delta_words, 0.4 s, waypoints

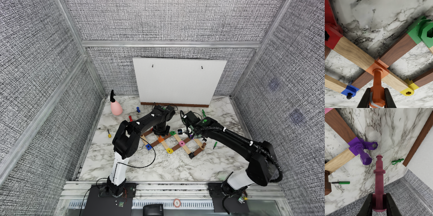R 224 730 436, 26 80 54, -16 -51 84, 19. L -8 810 425, -2 100 -6, 97 1 -25, 19. Camera 886, 0 77 64, 100 0 0

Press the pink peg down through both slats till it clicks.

R left 34 up 7 near 38 tipnear 4 ccw 16 tipright 13 close 13 L tipaway 0 close 13
